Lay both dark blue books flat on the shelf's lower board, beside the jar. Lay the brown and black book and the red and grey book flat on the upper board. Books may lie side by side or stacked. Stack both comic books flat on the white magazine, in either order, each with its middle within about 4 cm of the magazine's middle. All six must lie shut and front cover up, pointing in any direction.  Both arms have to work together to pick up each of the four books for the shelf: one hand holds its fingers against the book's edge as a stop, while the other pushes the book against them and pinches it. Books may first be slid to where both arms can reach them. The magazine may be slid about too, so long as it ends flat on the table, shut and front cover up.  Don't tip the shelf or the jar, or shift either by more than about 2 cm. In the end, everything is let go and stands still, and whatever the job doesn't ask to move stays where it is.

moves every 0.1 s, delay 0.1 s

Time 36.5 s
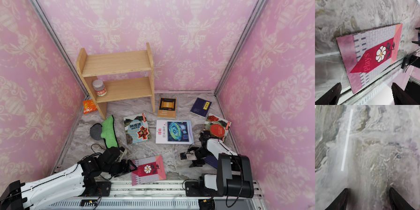C550 R546717318457590492485501599058 L462708304564577505577436507079

R504504492498500498500 L497518499500498502500
R503504491498499498500 L495519499500497503500
R503504492498499498500 L493518498499497504500
R503504492498499498500 L492516497499498505500
R503503494498499497500 L493512498498498505500
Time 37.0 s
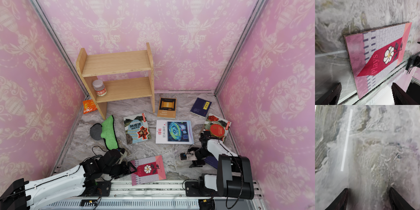C550 R546717318457590493485501599058 L462712303564577505577436507079

R504502495498499497500 L494509499499498505500
R504501497499499497500 L501504502500498503500
R505500498 L507500505501497501500
R504500498 L513498507502497499500
R504500498 L518497508502497498500
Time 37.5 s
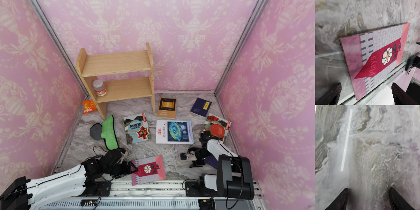C550 R546717318457590493485501599058 L464712303564577506576436507079

R504500499 L522496509502497498500
R504500499 L524495509502497498500
R504500499 L525495509502497498500
R504500499 L525496509502497497500
R504500500 L525498508502498498500
